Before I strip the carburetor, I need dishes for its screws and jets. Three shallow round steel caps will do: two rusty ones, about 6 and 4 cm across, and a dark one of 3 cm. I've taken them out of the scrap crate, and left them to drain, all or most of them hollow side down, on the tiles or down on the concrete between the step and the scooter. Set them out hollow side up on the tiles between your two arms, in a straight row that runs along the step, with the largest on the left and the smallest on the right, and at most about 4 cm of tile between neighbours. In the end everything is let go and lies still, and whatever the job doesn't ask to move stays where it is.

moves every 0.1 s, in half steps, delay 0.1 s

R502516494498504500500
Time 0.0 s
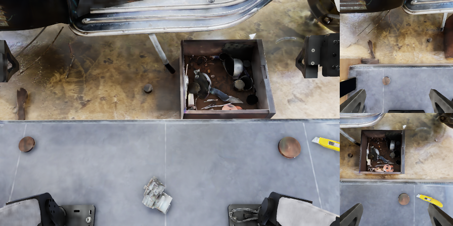C568 R577608317499589546600499504092 L420609310499589545600500502092

R507530488498508500500
R511552478496514502500
R515556473500520500500
R519556473502524498500
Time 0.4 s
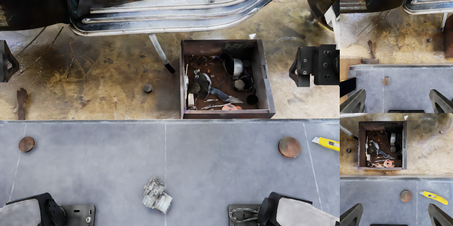C568 R576618313498592539600502501092 L420609310499589545600500502092

R525558475504526498500
R529560479504528498500
R529564479502528498500
R525542487504522496500
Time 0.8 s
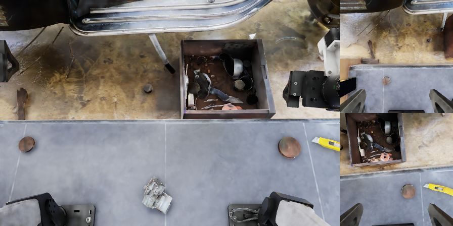C568 R578630308501594535600502491092 L420609310499589545600500502092

R525542487504522496500
R527548485504524496500
R527562475502528496500
R525546483502522496500
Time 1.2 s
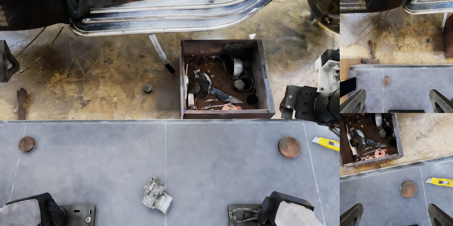C568 R580641304504595532598502482092 L420609310499589545600500502092

R525544485504522496500
R527550485504524496500
R527566477500526496500
R525548483500522496500
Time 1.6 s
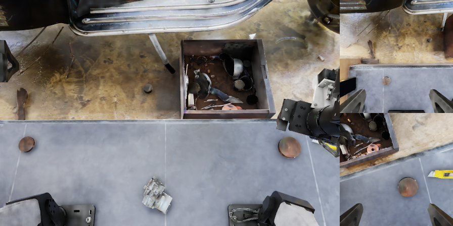C568 R582654298506596527596502470092 L420609310499589545600500502092

R525540489502522494500
R524536491504520494500
R523534489504518494500
R520528491502516496500
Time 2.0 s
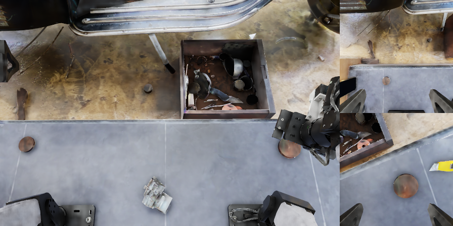C568 R584662295508597524593501463092 L420609310499589545600500502092

R520520495504514494500
R518520495504514496500
R516518493502512496500
R516512495502510496500
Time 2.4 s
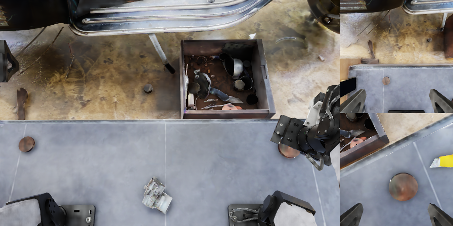C568 R585667293509597523591501458092 L420609310499589545600500502092

R516510497502510494500
R514512495502510496500
R512508495502508496500
R512506495500508496500
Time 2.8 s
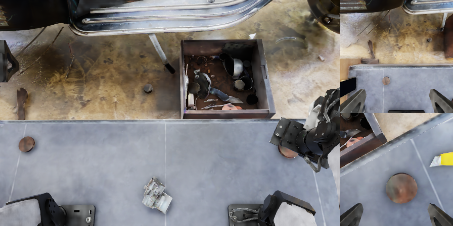C568 R586669293510597522590501456092 L420609310499589545600500502092

R512506497500508496500
R512504497500508496500
R510502494500506496500
R510500494500506496500
